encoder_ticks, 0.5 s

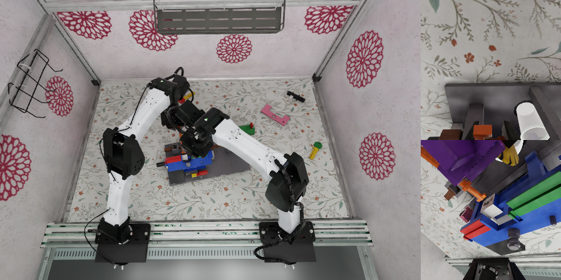R joints 47 113 105 -66 -15 82, 267 49 179, 1 37 -93, -54 -78 -32, 23. L joints -25 135 127 -84 1 -36, 406 111 111, -2 -1 -100, 18 -98 0, 22. Camera -42 -35 905, 44 1 -90, -1 -100 -2
2581,3334,3248,1298,1876,2981,23,1768,3579,3496,1092,2062,1642,22

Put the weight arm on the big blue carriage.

2585,3362,3239,1303,1864,2986,24,1768,3579,3496,1092,2062,1642,0
